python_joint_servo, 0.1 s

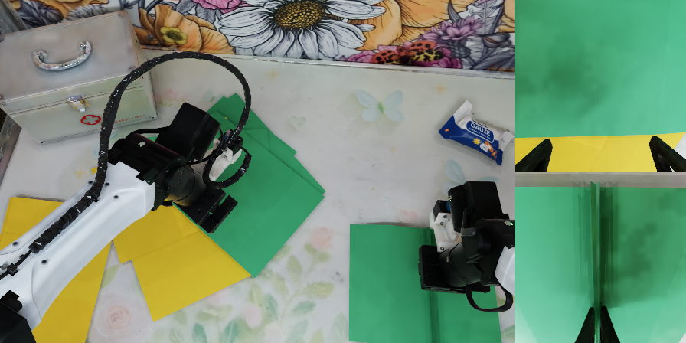R joints 2 100 61 -51 0 4, 289 -291 36, -2 1 -100, -2 -100 -1, 6. L joints -24 114 90 -52 3 12, 391 119 86, 19 -14 -97, -60 -80 0, 93. Camera 149 3 772, 40 3 -92, 8 -100 0
right.servo_j([0.040, 1.746, 1.056, -0.896, -0.003, 0.071])
right.gripper.move(0.006)
left.servo_j([-0.419, 1.994, 1.568, -0.904, 0.051, 0.208])
left.gripper.move(0.093)

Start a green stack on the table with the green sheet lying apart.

right.servo_j([0.034, 1.754, 1.049, -0.869, -0.002, 0.038])
right.gripper.move(0.040)
left.servo_j([-0.422, 1.993, 1.561, -0.906, 0.052, 0.213])
left.gripper.move(0.094)
